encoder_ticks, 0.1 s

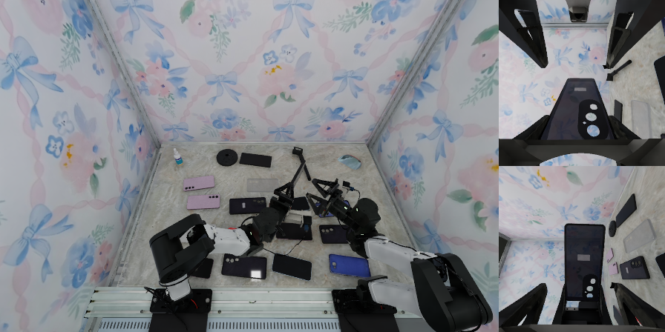R joints 11 71 17 55 -33 90, 318 -147 212, 71 70 1, 0 1 -100, 91. L joints -60 100 44 55 -30 91, 309 -61 210, 87 -50 -2, -1 2 -100, 76. Camera -117 75 885, 63 0 -78, 0 -100 0
2176,2859,2244,2671,1672,3077,91,1364,3184,2547,2672,1702,3081,76

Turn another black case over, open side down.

2208,2932,2282,2703,1705,3084,92,1364,3184,2547,2673,1702,3081,36
